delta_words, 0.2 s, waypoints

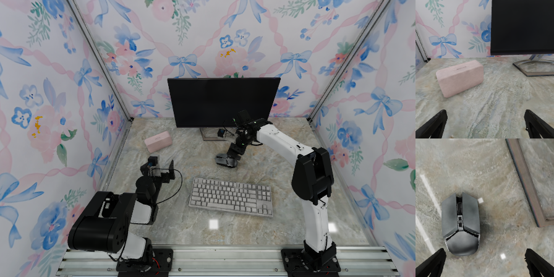R 125 707 502, -29 93 25, 40 -12 91, 93. L -208 682 411, 7 13 99, 100 -1 -7, 93. Camera 795, 0 78 63, 100 0 0

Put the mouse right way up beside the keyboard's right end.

R left 12 down 8 near 27 tipnear 9 ccw 7 tipright 5
